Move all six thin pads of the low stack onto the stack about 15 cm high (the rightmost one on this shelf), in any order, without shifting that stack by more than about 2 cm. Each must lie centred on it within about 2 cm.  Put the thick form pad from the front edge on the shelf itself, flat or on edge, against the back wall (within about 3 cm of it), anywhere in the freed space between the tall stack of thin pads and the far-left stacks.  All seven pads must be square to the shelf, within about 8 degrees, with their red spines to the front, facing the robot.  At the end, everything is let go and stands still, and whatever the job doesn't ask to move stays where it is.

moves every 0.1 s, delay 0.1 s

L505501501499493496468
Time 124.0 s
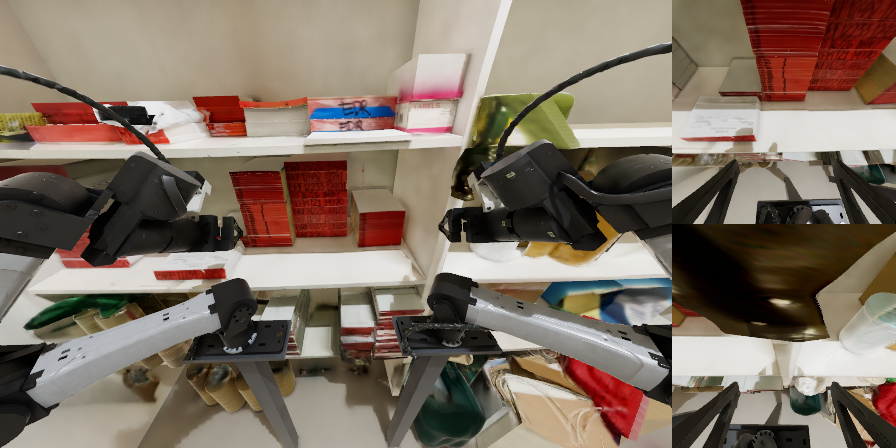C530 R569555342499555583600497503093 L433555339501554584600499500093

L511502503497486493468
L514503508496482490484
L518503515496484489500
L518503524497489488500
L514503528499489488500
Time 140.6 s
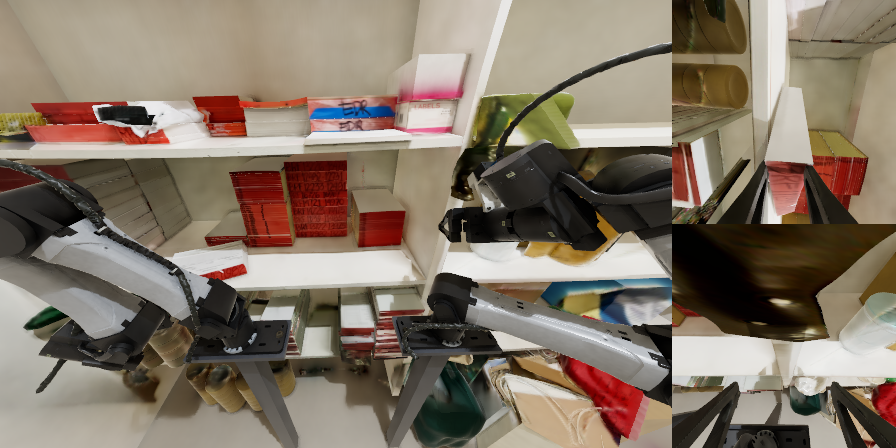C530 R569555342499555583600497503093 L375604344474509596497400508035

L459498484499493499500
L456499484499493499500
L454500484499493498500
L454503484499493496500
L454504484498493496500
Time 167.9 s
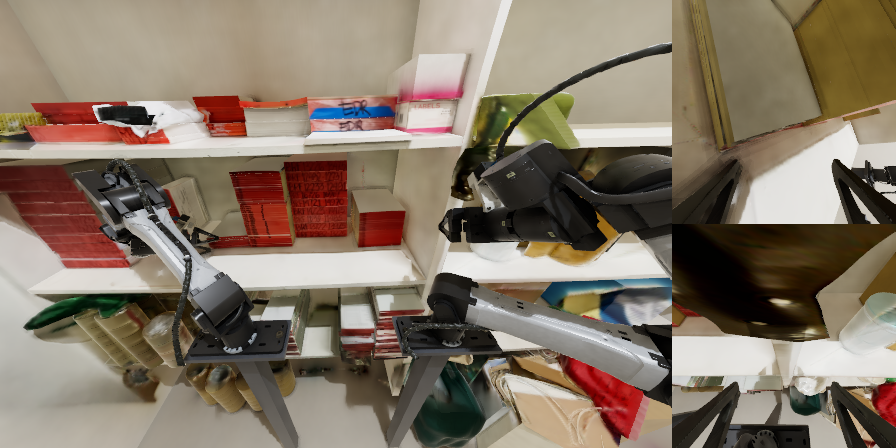C530 R569555342499555583600497503093 L385598390564544562569431478091

L471485508509498503500
L476486507508498501500
L489491504505498498500
L502496502503499495500
L503498503503499496500
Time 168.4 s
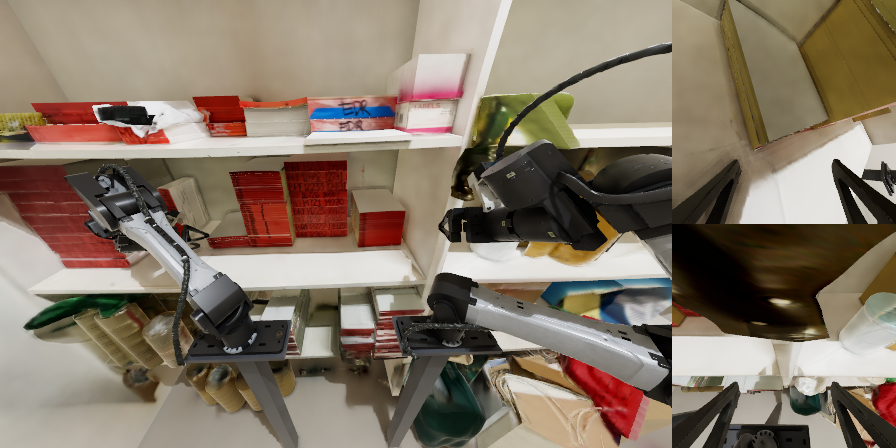C530 R569555342499555583600497503093 L377595391561545565573436476091

L502498504504499496500
L501499504504499497500
L501499504503499497500
L500499503502499498500
L500498503
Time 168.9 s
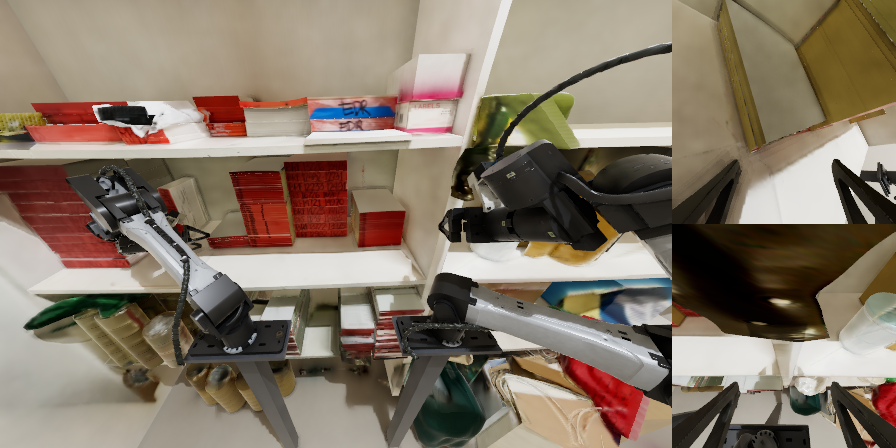C530 R569555342499555583600497503093 L378595391562542567572435475091

L499498502
hold
hold
hold
hold
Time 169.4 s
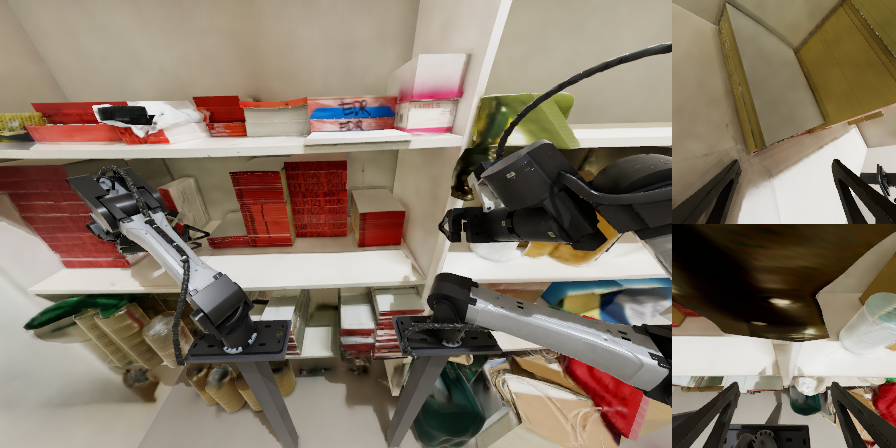C530 R569555342499555583600497503093 L377594392562541568571435474091

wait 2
L502506511501498502500
L503511523502496503500
L506517524501496503500
L507515523500497503500
L511508515498498501500
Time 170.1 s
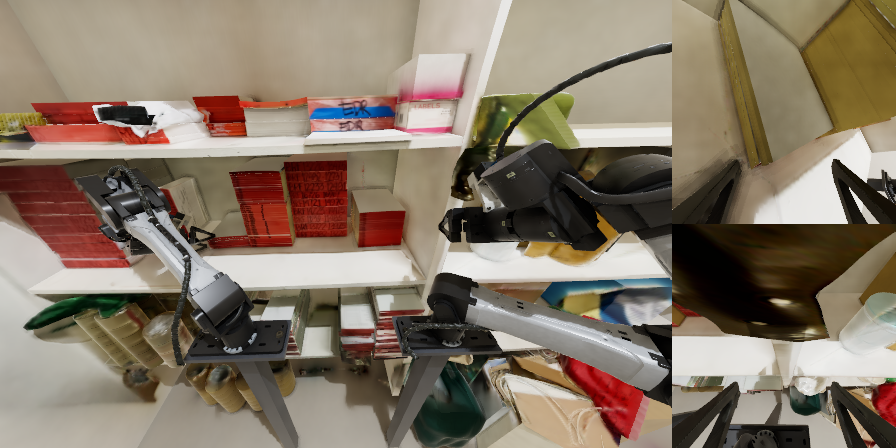C530 R569555342499555583600497503093 L380599397560540569572435475091

L518508508496499498500
L527509499491500492500
L534510493486501487500
L541511486481502481500
L551511480475504475500
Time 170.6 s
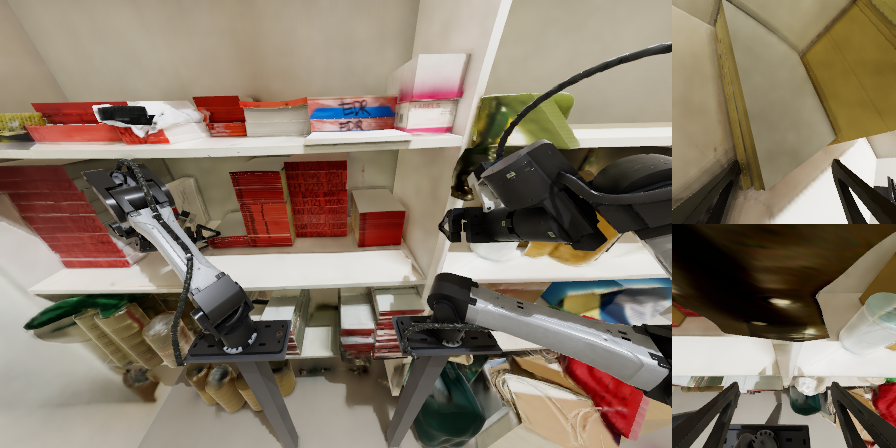C530 R569555342499555583600497503093 L382598399559540570573435476091

L556511474471504471500
L561511468467505467500
L561509465468505468500
L560509462468506469500
L560508460469506469500
L560508461468505469500
L561507460468505468500
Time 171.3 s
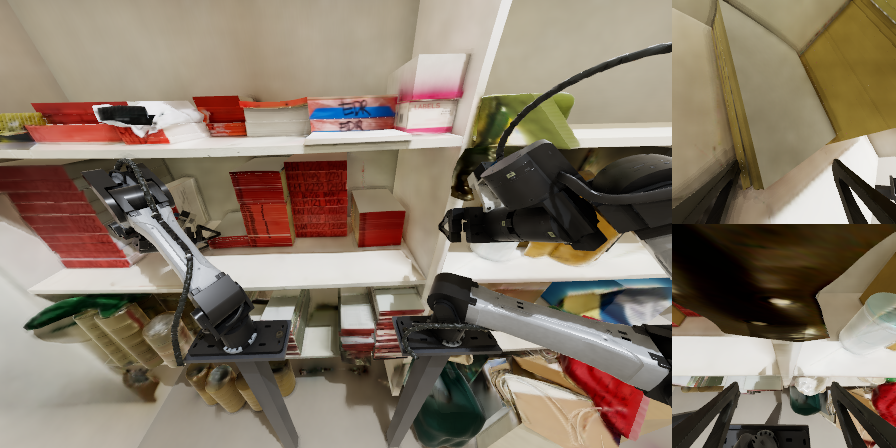C530 R569555342499555583600497503093 L382598398559540571573437475092

L560507461468505468500
L560507464468505468500
L560507465468505468500
L550508470472504473500
L542508474475504476500
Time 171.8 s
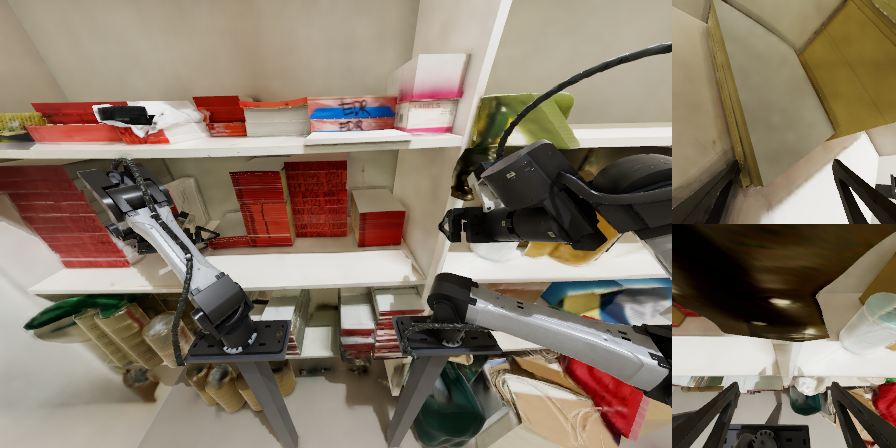C530 R569555342499555583600497503093 L382598397558540571573437475092

L536509478478503479500
L535509478478503480500
L532510480480503482500
L528510481482502484500
L525509483483502485500
L522509484485502487500
L520509485486501488500
L517509486487501490500
L514509487489501492500
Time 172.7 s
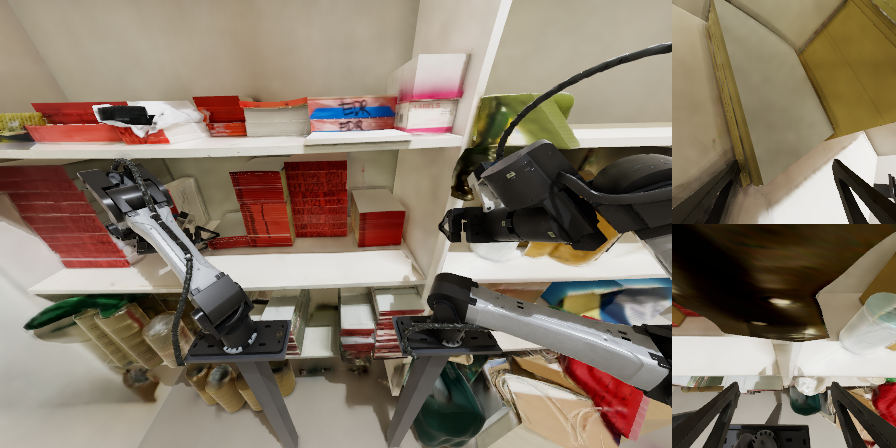C530 R569555342499555583600497503093 L382598397559540570573436475092

L513509488489501492500
L513509488489501492500
L513509488489501492500
L513509488489501492500
L513509488489501492500
L513509489490501493500
L513508490491501493500
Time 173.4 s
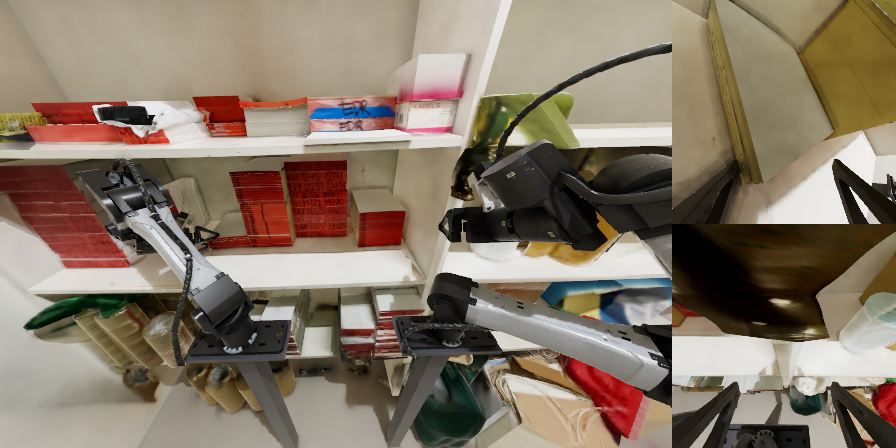C530 R569555342499555583600497503093 L382598396559540570573436476092

L513508490491501493500
L513507491492501493500
L512507491492501493500
L512507491492501493500
L512507491492501493500
L512507491492501493500
L512507492492501493500
L512507492492501493500
L512507492492501493500
L512507492492501493500
L512507492492501493500
L525508488488501488500
L539509483484502483500
L548509477478503477500
L556507472472504471500
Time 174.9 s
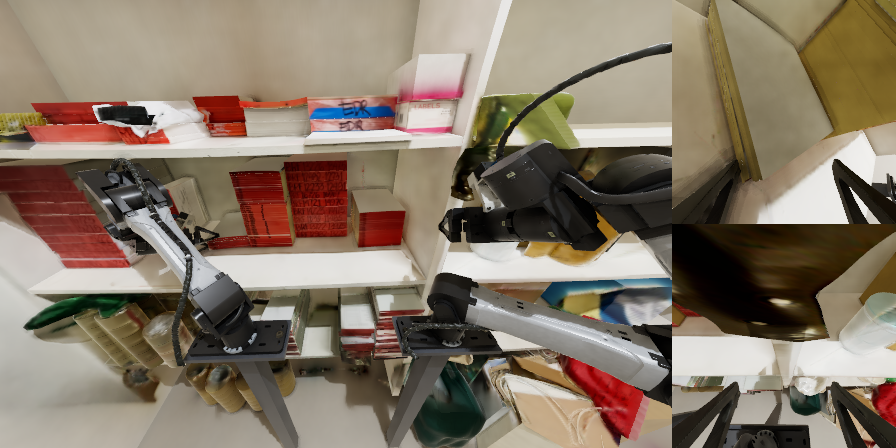C530 R569555342499555583600497503093 L382599396558541570573436476092

L559506467469505468500
L563506462466506466500
L563506463466506466500
L563505463467506466500
L562505464468506467500
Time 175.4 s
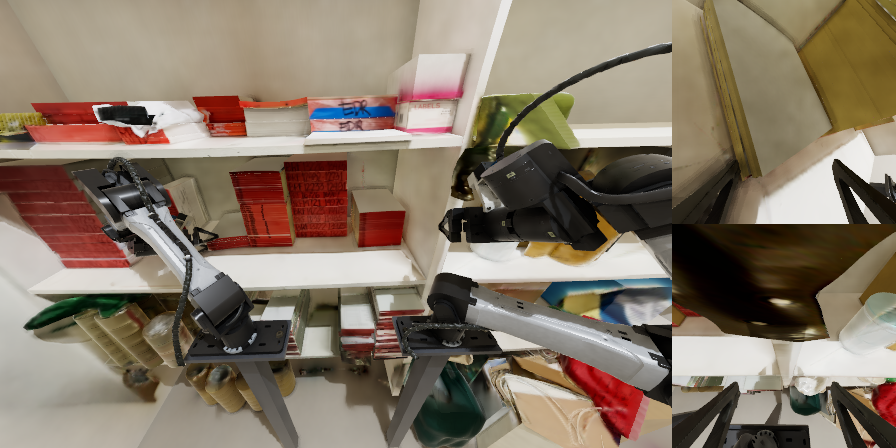C530 R569555342499555583600497503093 L382599394559541570572435478092

L563505464469507468500
L563505464469507468500
L562505467470507469500
L562505469471507469500
L551505477475506473500
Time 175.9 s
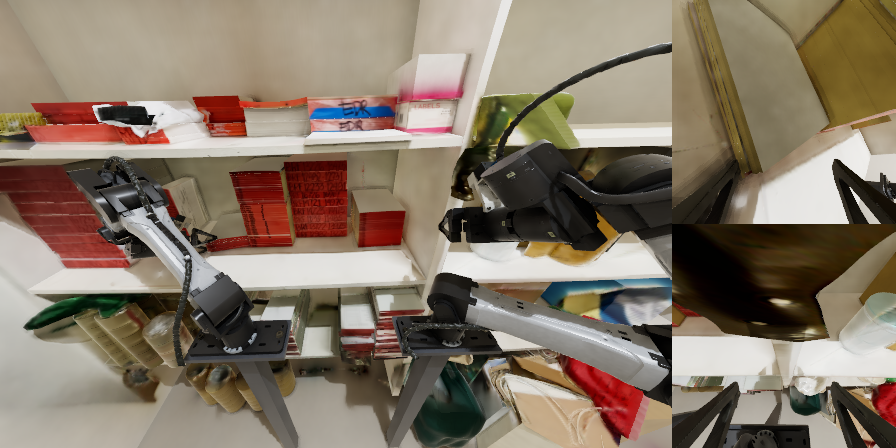C530 R569555342499555583600497503093 L383599391559542570572433479092

L542506483479506477500
L536506488482505480500
L534507490483505481500
L529507492486504485500
L525506494488504487500
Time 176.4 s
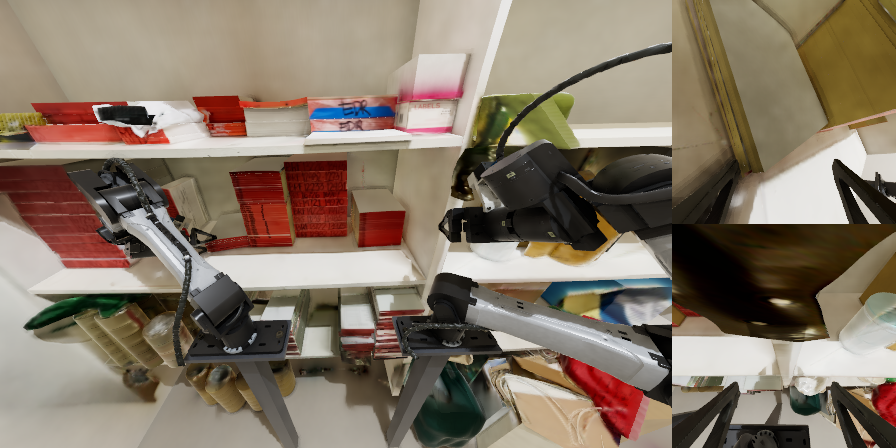C530 R569555342499555583600497503093 L383598391560542569570431481092

L522506496490504489500
L522507496491504490500
L519507497492503491500
L517507498494503493500
L514507500495503495500
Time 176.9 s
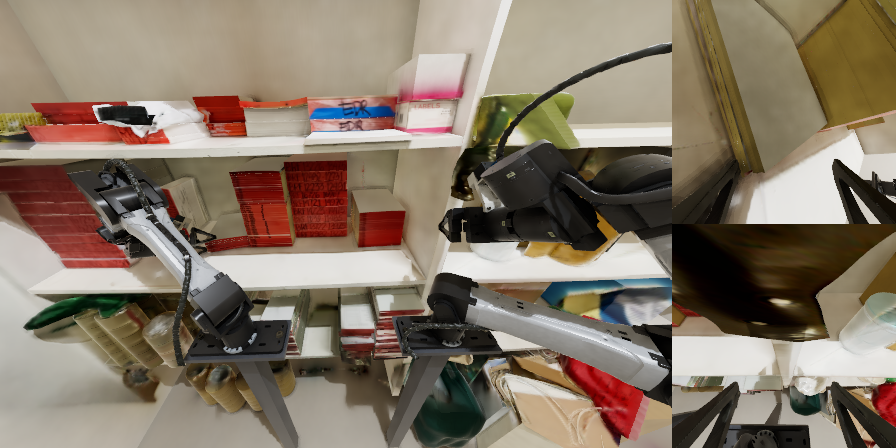C530 R569555342499555583600497503093 L382598391560541568569430481092

L512507501496503496500
L512507501496503496500
L512507501496503496500
L513507501497503496500
L513507501497503496500
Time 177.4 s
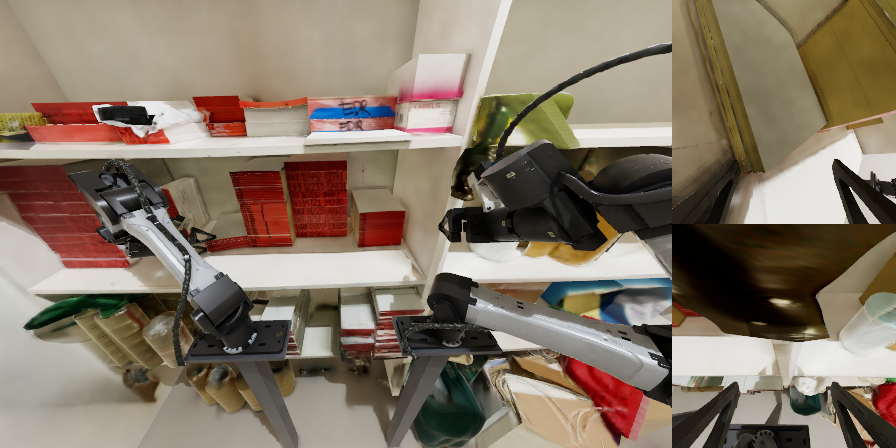C530 R569555342499555583600497503093 L382598391561541568569430482092

L513507501497503496500
L513507500496503496500
L513507500496503497500
L513508500496503497500
L513507500497503497500
L513507501497503496500
L513507501497503496500
L513507501497503497500
L513507500497503497500
L505503499501502502500
L499500498505501505500
L494497497508500508500
L486490497508500509500
L477484498508500509500
L479484501507500508500
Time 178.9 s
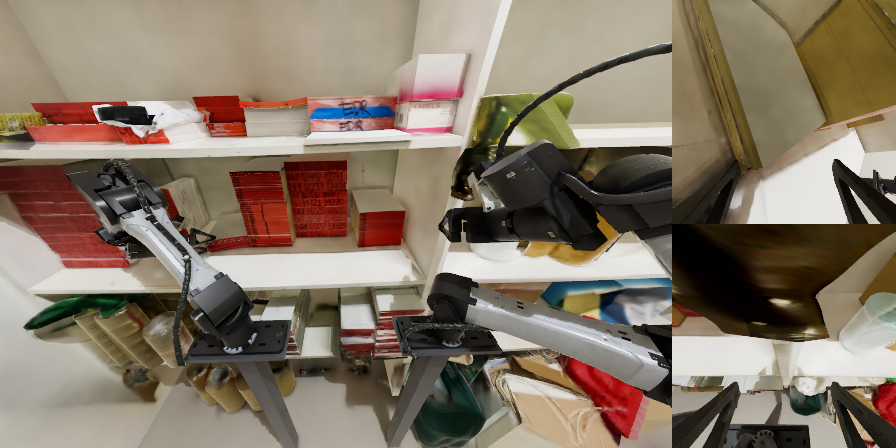C530 R569555342499555583600497503093 L383598389562541567568430480092

L479485505509499509500
L483488506509499510500
L483490507510499511500
L482491508511499512500
L481491509511499512500
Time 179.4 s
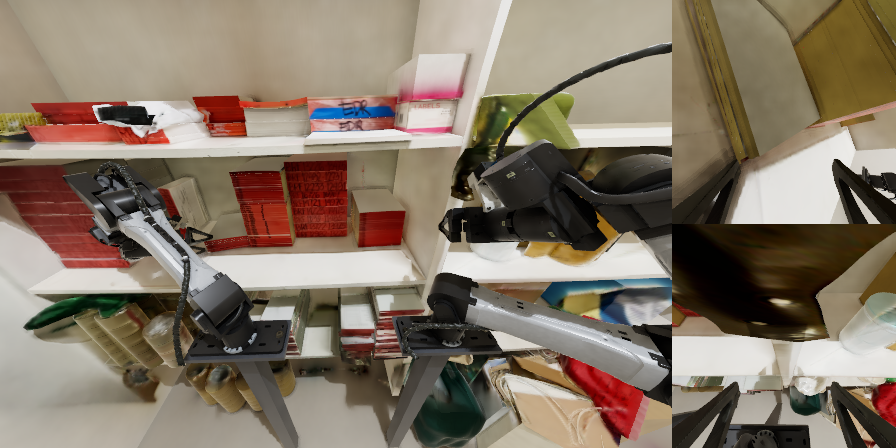C530 R569555342499555583600497503093 L382596388563541566567428481092

L481492509510499512500
L484493508509499510500
L489495507507499507500
L494495505506499505500
L496496504504499503500
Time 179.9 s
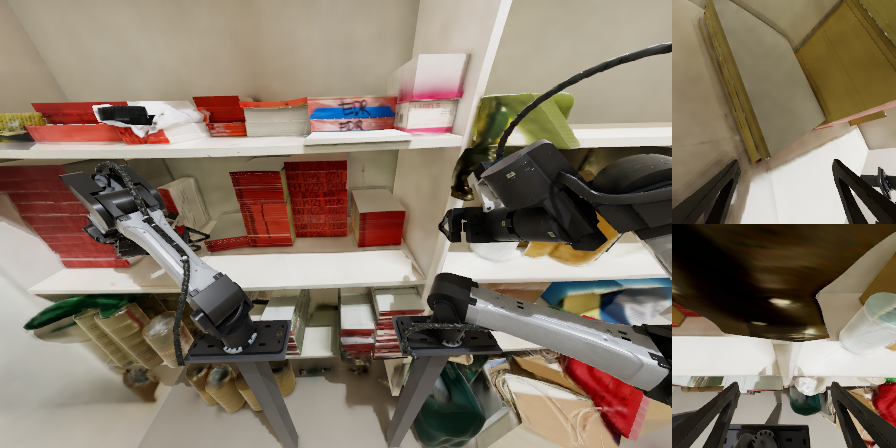C530 R569555342499555583600497503093 L378596390559542569572435477092

L498496503
L500496501
L501496500
L501496499
L501497499
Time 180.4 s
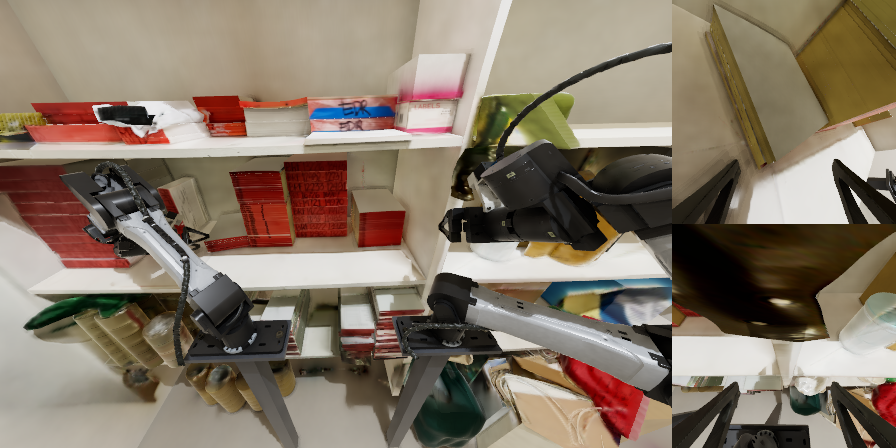C530 R569555342499555583600497503093 L377595391558541571574437475092

L501497499
L501498499
hold
L502500499
L502501499
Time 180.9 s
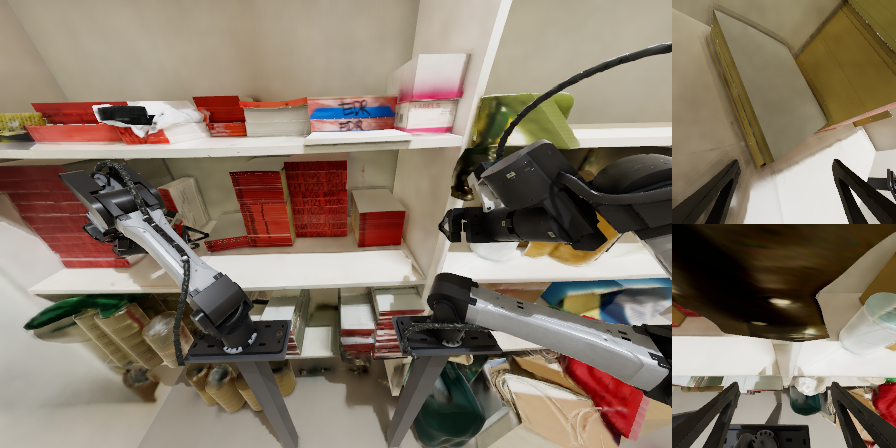C530 R569555342499555583600497503093 L377594391558541571575438475092

L502501499
hold
hold
hold
L502484517501501496460
L503468534502502492460
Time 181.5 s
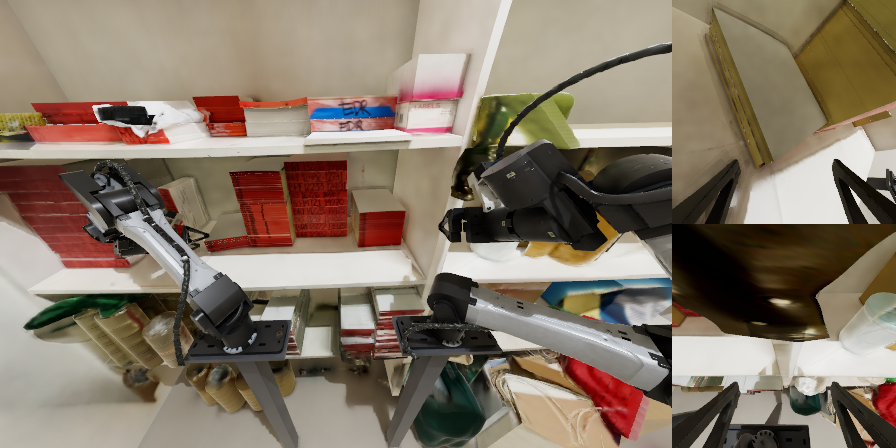C530 R569555342499555583600497503093 L377594391558541571574437476072

L512457548502503487460
L527461554500504481460
L540482543492504474460
L541498533487503473476
L532505524486502476495
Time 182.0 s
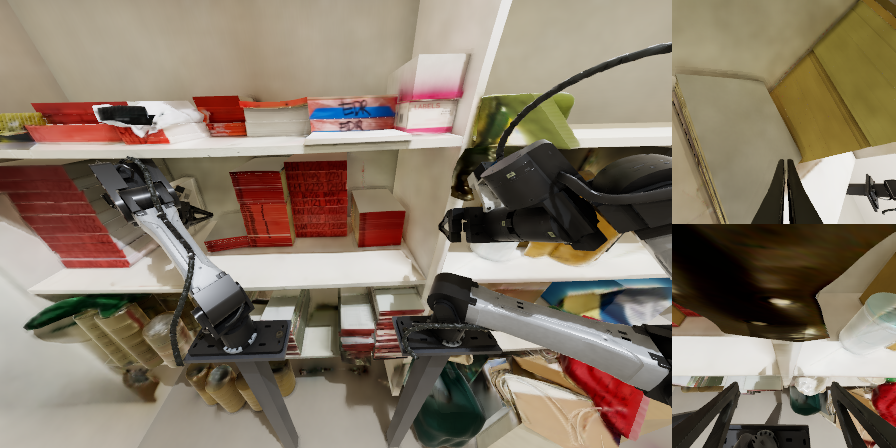C530 R569555342499555583600497503093 L386576409568531567563429469000

L530508521484501479500
L532510521482501480500
L525512516485501484500
L527515516483501486500
L527518516480501487500
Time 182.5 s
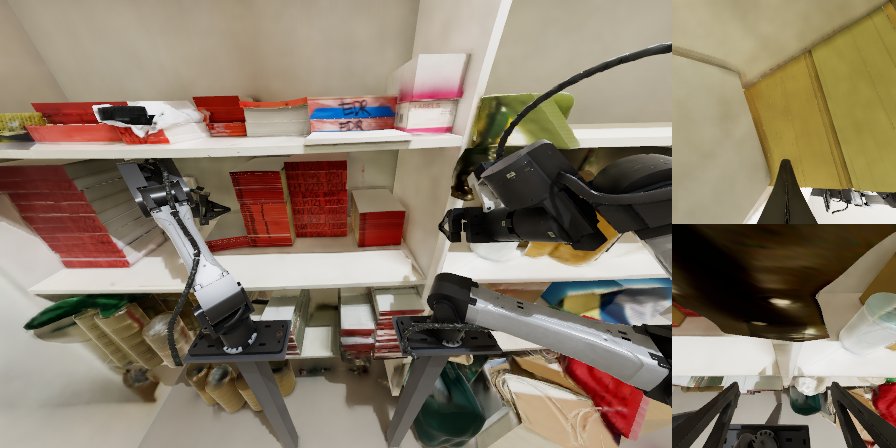C530 R569555342499555583600497503093 L397575415575528561547414481000

L523520520476500488500
L518518524475499492500
L506517530474496497500
L496519534473493501500
L484522535473488504500
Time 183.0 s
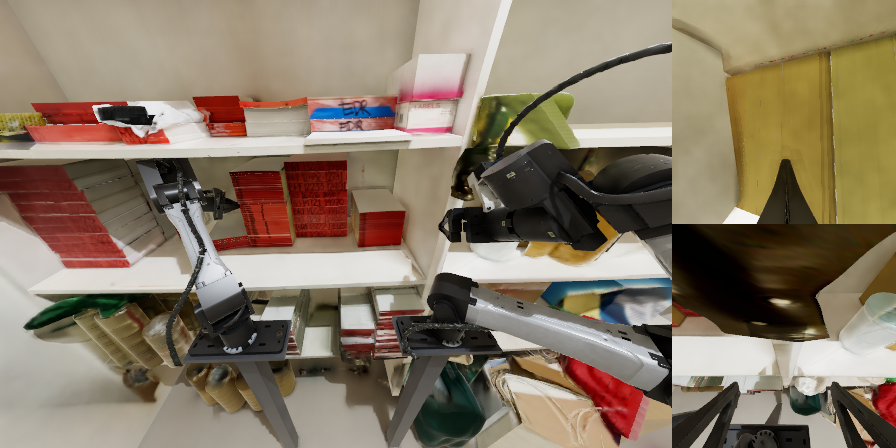C530 R569555342499555583600497503093 L405574425577534553537407506000

L478523536473485506500
L472524534475481507500
L469524534477479508500
L469526530479477508500
L469527531481476509500
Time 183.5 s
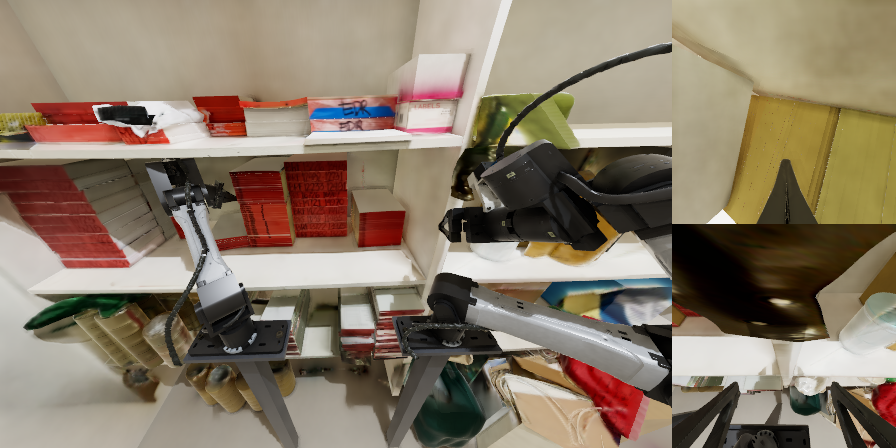C530 R569555342499555583600497503093 L396573435563553557537415538000

L470530530483476509500
L470528530484475510500
L470529529486474511500
L470531527487474511500
L472532525488473511500
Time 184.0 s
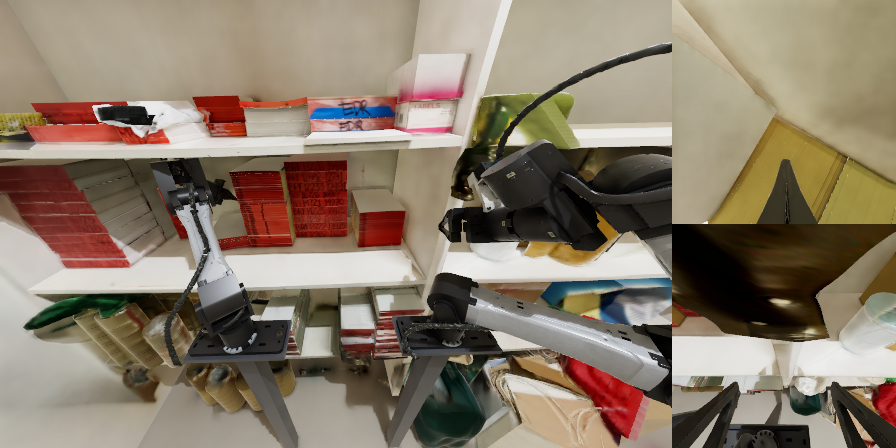C530 R569555342499555583600497503093 L390578441544568559528428563000

L473528523489474512500
L477520520493480511500
L478510520496481512500
L479508519497482512500
L480509518497482512500
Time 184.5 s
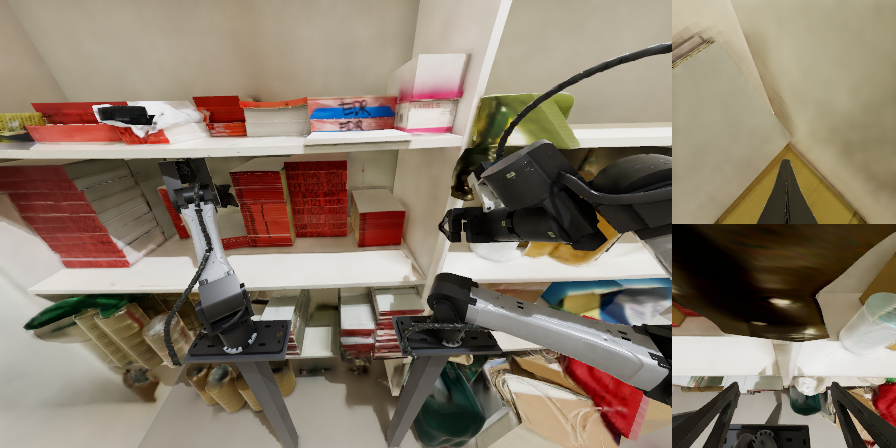C530 R569555342499555583600497503093 L385586445526579556516440578000

L483505516499486511500
L484503517500486511500
L484501517500485511500
L483499518500484512500
L485498518501486511500
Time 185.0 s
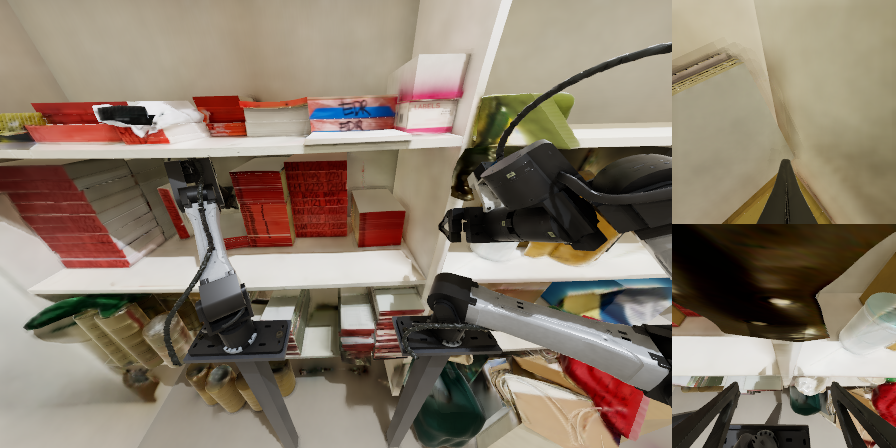C530 R569555342499555583600497503093 L384590447513584553507446584000

L486496516502489510500
L486495514503492509500
L486495512504495508500
L487494512504496508500
L488494512505497508500
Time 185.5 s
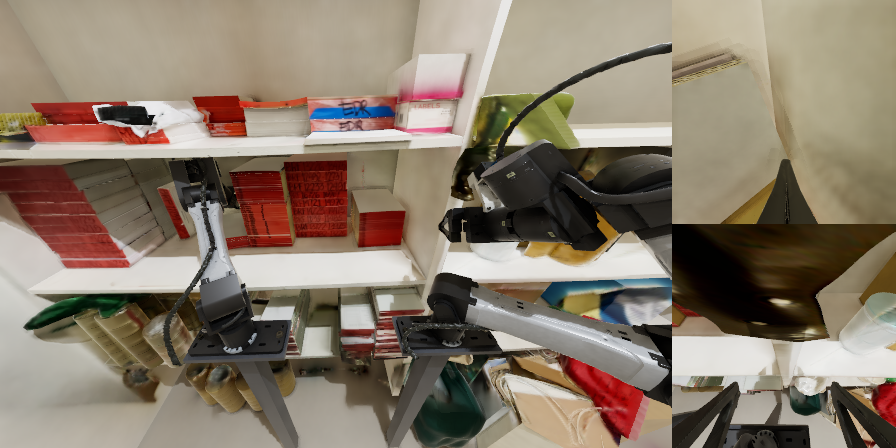C530 R569555342499555583600497503093 L384590448508585552503447585000

L489494512504497507500
L490495510504498506500
L493496507503499504500
L495498506502499503500
L498499504
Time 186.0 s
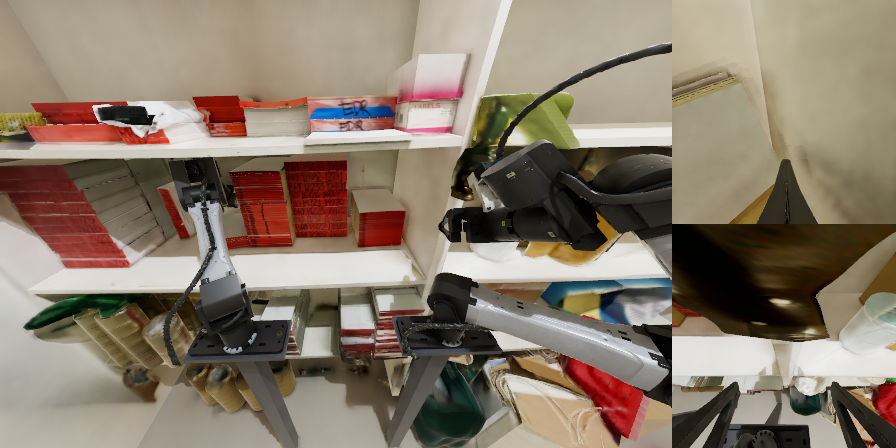C530 R569555342499555583600497503093 L380589451501583555503445583000

L500500502
L501502501
L502504499
L502504499
L501504499
L501504499
L501504499
L501504499
L501505499
L501510504500497497500
L501516510500494494500
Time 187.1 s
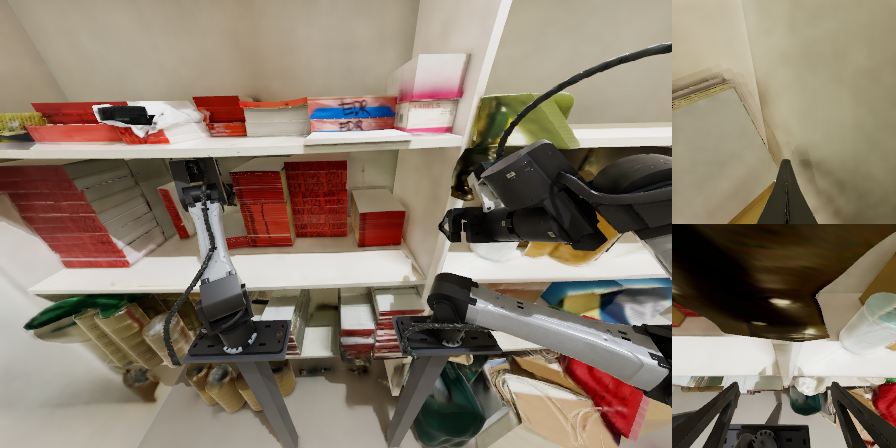C530 R569555342499555583600497503093 L380587451500583556503444583000

L501523513499495495500
L500528513498497496500
L502531506496498497500
L502529500495499498500
L501524498495499498500
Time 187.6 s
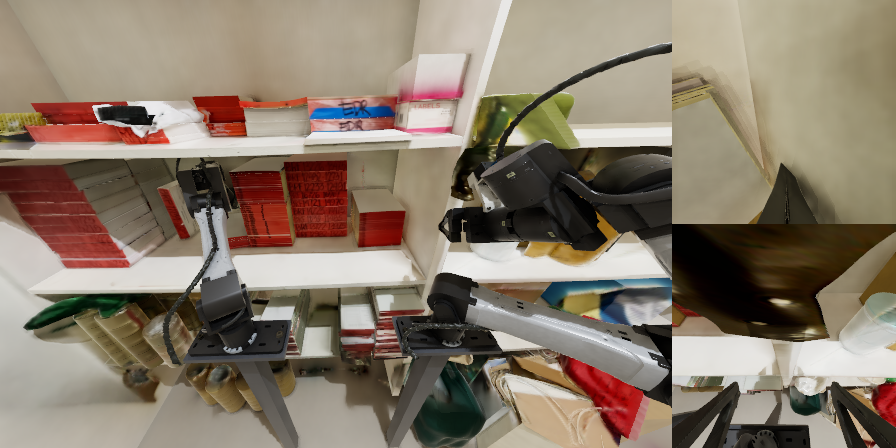C530 R569555342499555583600497503093 L380595456501583555498445583000

L500518498496499499500
L500518498496499500500
L500517498497500500500
L500517498497500500500
L500520498496500500500
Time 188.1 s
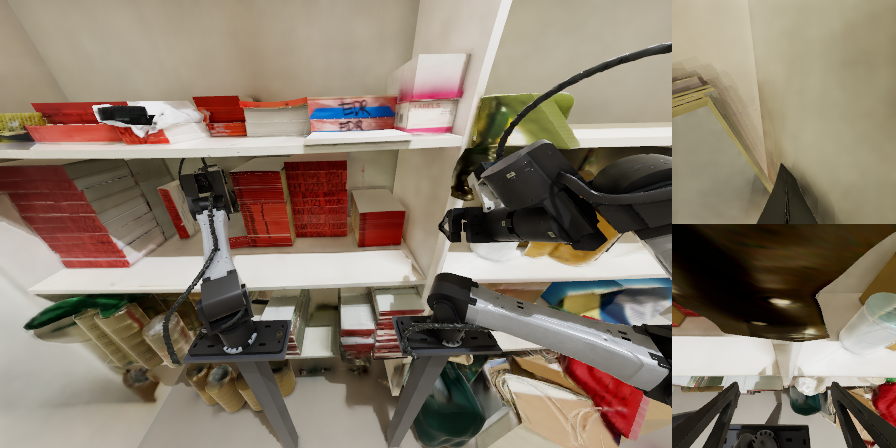C530 R569555342499555583600497503093 L380598456501584554497446584000

L500522497496500500500
L499522498496500500500
L500516498
L500515497
L500515497
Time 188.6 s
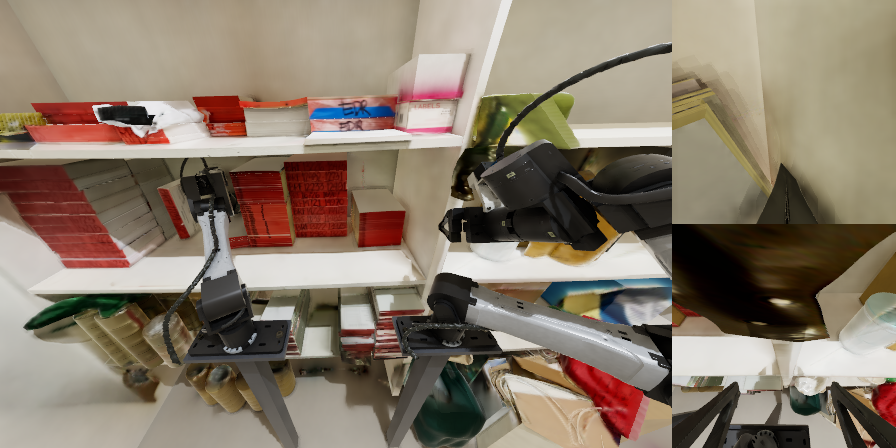C530 R569555342499555583600497503093 L380601456502585553497447585000

L500515497
L500515497
L500515497
L500515497
L500515497
L500514497
L500514497
L500514497
L500514497
L500514497
L500514497
L500514497
L500514497
L500514497
L500514497
L500515485494499499500
L499517472490497497500
L500524459485497496500
L502530448480496494500
L503531448479496494500
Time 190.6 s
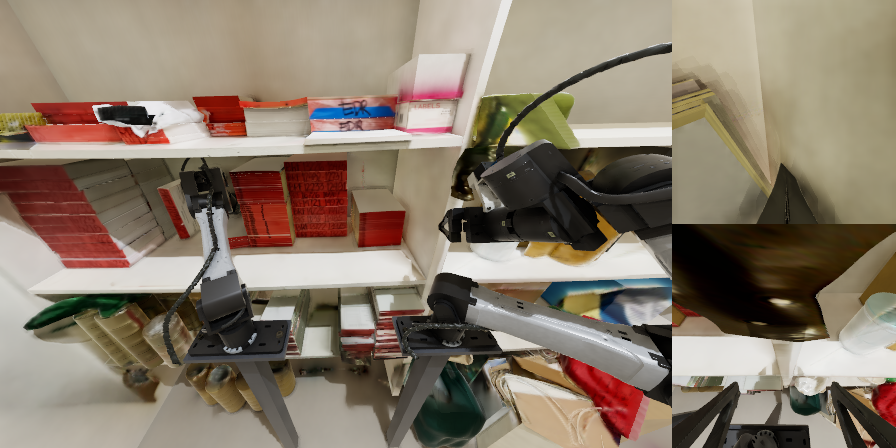C530 R569555342499555583600497503093 L380600456500584555498445584000

L503532449478496493500
L503532453478497493500
L503532454478497493500
L503518470486499495500
L503503487495500497500
L503497495497501498500
L503491502499501498500
L503491504
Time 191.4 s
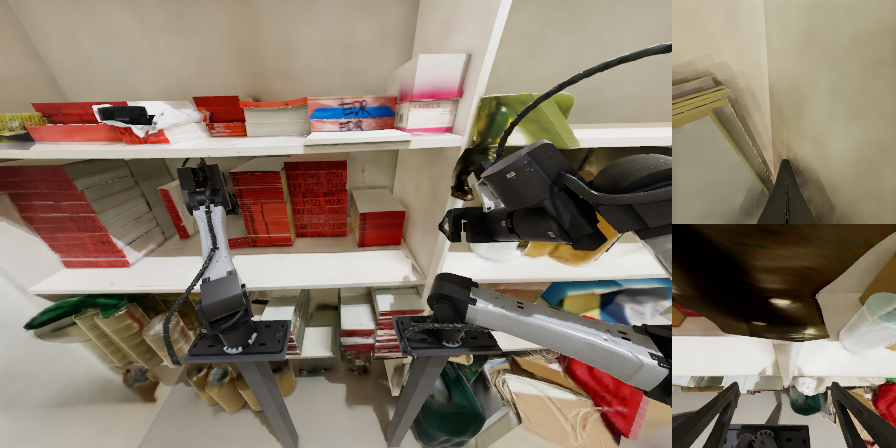C530 R569555342499555583600497503093 L380601454500584554497446584000

L502492504
L502493501
L502494499
L503499497498501499500
L503504497
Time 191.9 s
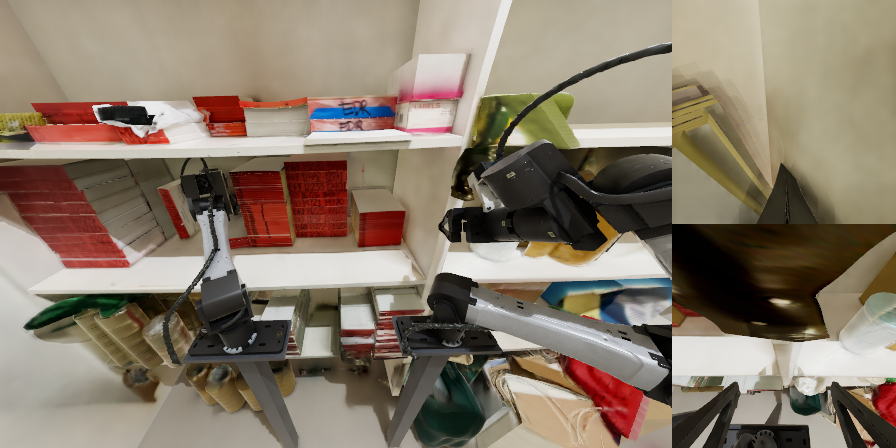C530 R569555342499555583600497503093 L379602456500585553497447585000

L503508496497501499500
L503509496497501499500
L502512496497501499500
L502515496497501499500
L502518496497501499500
L503521495497501499500
L503523495497501499500
L503523495497501499500
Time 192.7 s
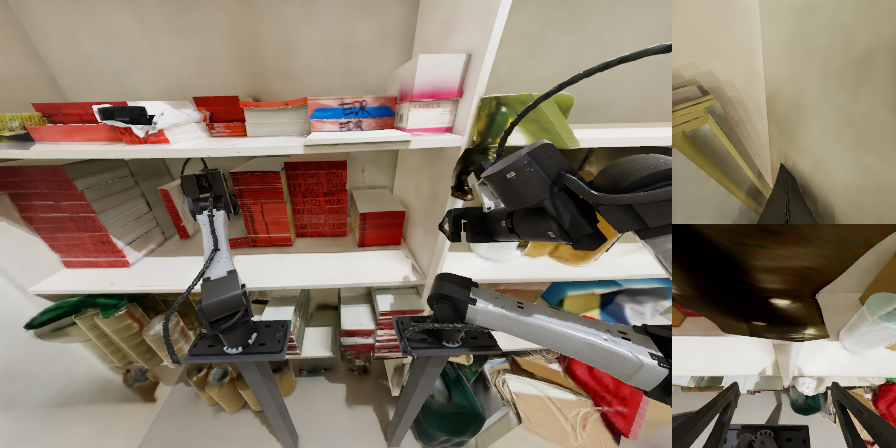C530 R569555342499555583600497503093 L379602456500584554497446584000

L503523495496501499500
L503523495496501498500
L503523495496501498500
L503523495496501498500
L503523495496501498500
L503523495496501498500
L503523495496501498500
L503523495496501498500
L503523495496501498500
L503523495496501498500
L503523495496501498500
L503523495496501498500
L500500500500500500500
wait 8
L501509487493499498500
L502517473487499496500
L502518472487499496500
L504524461483498495500
L506531448478498493500
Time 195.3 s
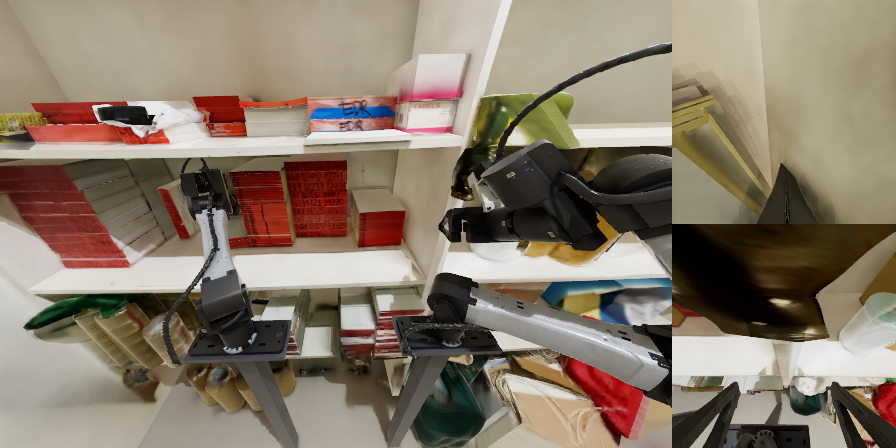C530 R569555342499555583600497503093 L379602456500584554497446584000

L506532447478497493500
L506532448477497493500
L506532451478498493500
L506532452478498492500
L506518469486499495500
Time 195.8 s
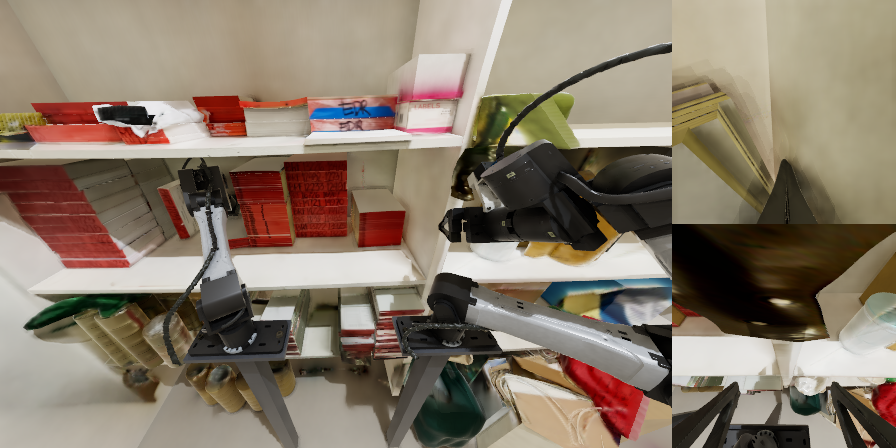C530 R569555342499555583600497503093 L379602455499584554497446584000

L506504486494501497500
L505497493496501497500
L505491500498502498500
L505492502498502498500
L504493503
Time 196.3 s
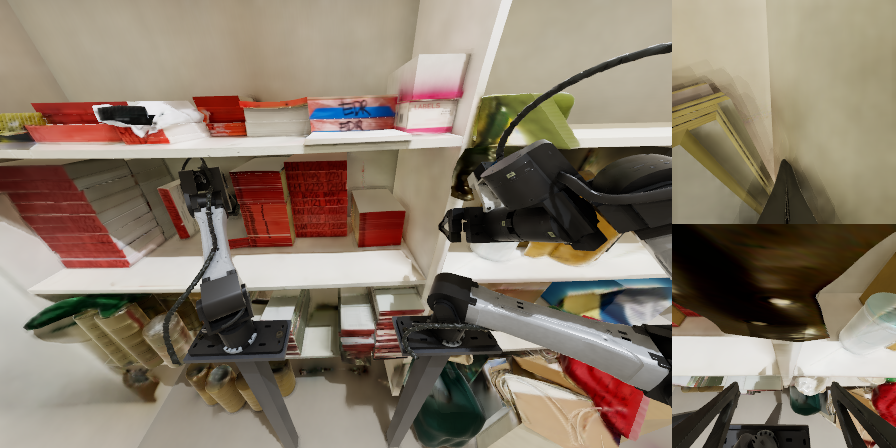C530 R569555342499555583600497503093 L379602455500585553497447585000

L503494500
L504496498
L504501497498501499500
L504506496
L504509496
L504511496
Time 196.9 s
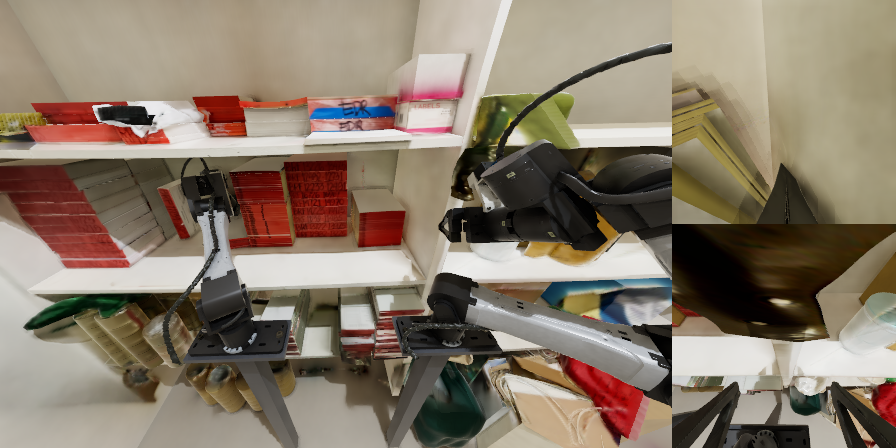C530 R569555342499555583600497503093 L379603456500585553497447585000

L504514496497501499500
L504517496497501498500
L504520495497501498500
L504522495497501498500
L504525495497501498500
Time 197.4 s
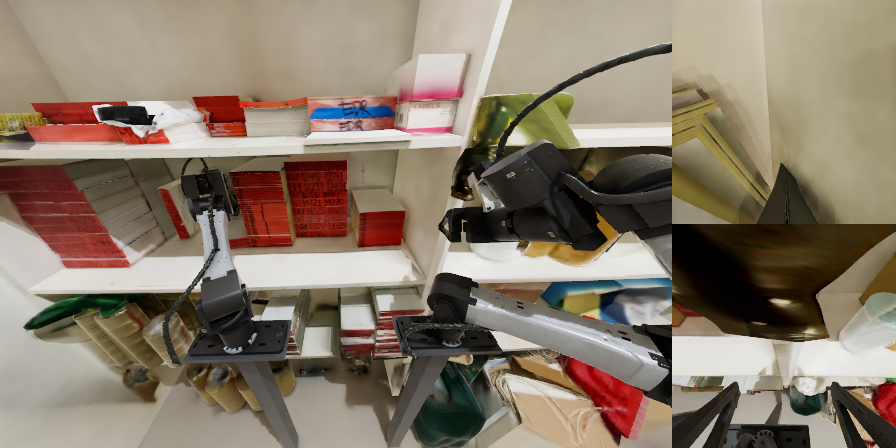C530 R569555342499555583600497503093 L379603456500584554497446584000

L504525495496501498500
L504525495496501498500
L504525495496501498500
L504525495496501498500
L504525495496501498500
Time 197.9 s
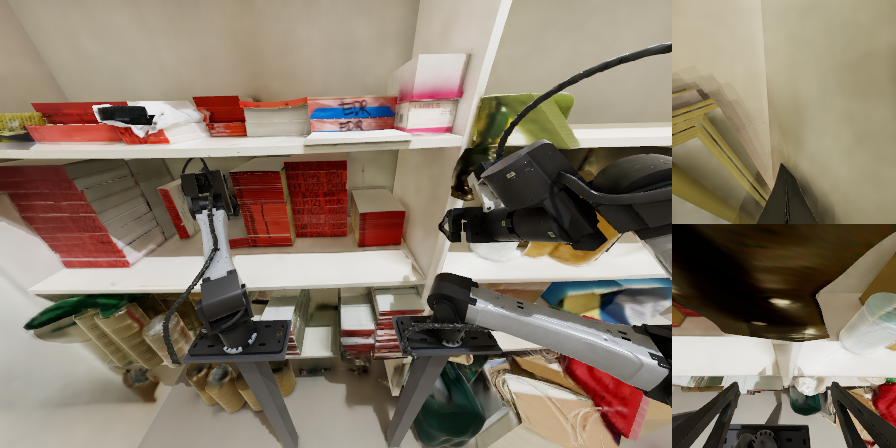C530 R569555342499555583600497503093 L379603456500584554497446584000

L504525495496501498500
L504525495496501498500
L504525495496501498500
L504525495496501498500
L504525495496501498500
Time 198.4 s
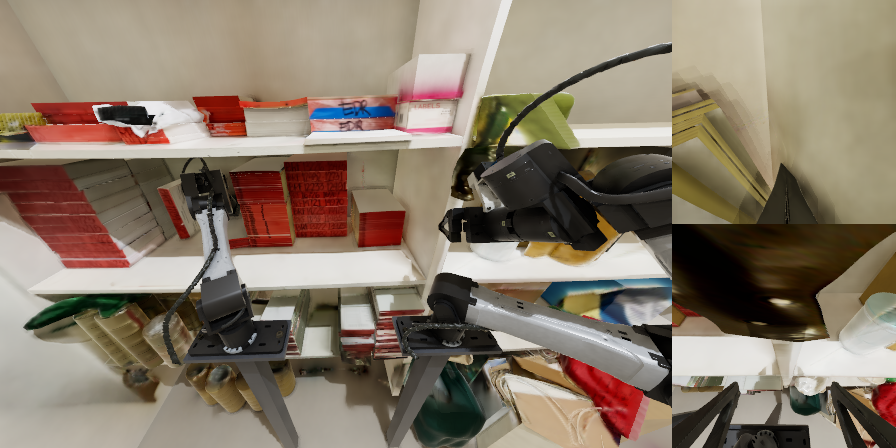C530 R569555342499555583600497503093 L379603456500584554497446584000

L504525495496501498500
L504525495496501498500
L504525495496501498500
L500500500500500500500
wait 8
L502509487493499498500
L503518474487499495500
L504521468484499495500
L505527457480498494500
L507534444476497492500
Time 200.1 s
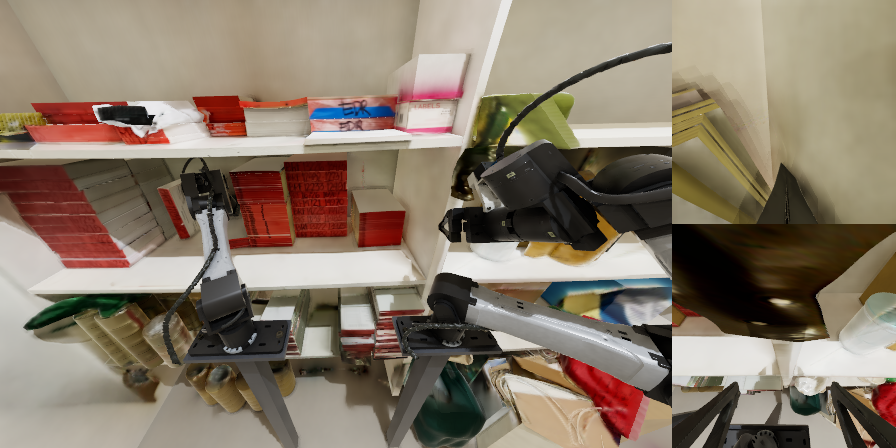C530 R569555342499555583600497503093 L379603456499584554497446584000

L508536441475497492500
L508536441474497492500
L508537444474498491500
L507537446475498491500
L507537446475498491500
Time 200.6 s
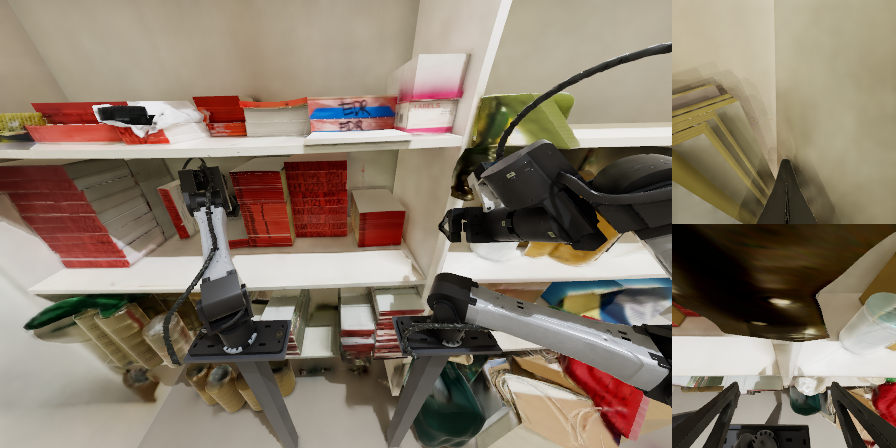C530 R569555342499555583600497503093 L379603454499585553496447585000

L507521466483499494500
L507505486491501496500
L506497495496502497500
L506490504501503498500
L505491505
L504491506
L504494504
